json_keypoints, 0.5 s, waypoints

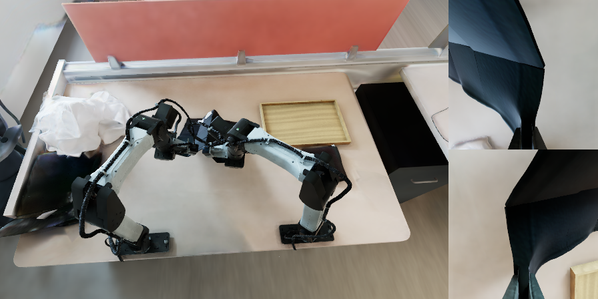R 260 -48 153, 14 2 -99, 98 -17 14, 8. L 304 185 162, 18 -6 -98, -97 16 -18, 8. Camera -117 10 956, 47 -3 -88, -6 -100 0
{"right": {"points": [242.7, -51.0, 271.8, 246.2, -45.8, 151.1, 274.0, -50.6, 155.0]}, "left": {"points": [283.0, 191.5, 279.7, 290.4, 187.0, 159.1, 318.0, 182.5, 164.3]}}

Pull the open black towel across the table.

{"right": {"points": [275.8, -69.7, 305.1, 295.0, -73.9, 186.3, 314.2, -76.7, 191.2]}, "left": {"points": [314.4, 192.6, 306.1, 333.4, 189.5, 187.2, 352.6, 186.6, 192.0]}}
